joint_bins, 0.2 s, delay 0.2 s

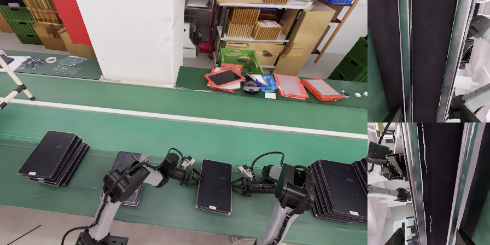R joints -20 131 71 -81 -66 -54, 295 -251 54, 2 97 -25, 1 -25 -97, 58. L joints -36 129 61 43 55 -69, 311 -89 49, -7 -97 -25, -1 -25 97, 62. Camera -42 -14 890, 66 4 -75, 10 -99 3

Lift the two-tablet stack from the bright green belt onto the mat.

128 129 129 126 128 125 157 128 128 128 127 128 128 170
